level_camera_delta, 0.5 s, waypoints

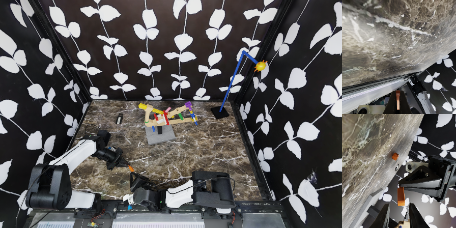R -173 794 256, -60 31 74, -53 -85 -7, 29. L -222 802 312, 69 72 -11, 59 -46 66, 4. Camera 892, 1 77 64, 100 -1 0

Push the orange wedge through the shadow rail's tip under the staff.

R513487486499502502501 L500500500500500500496
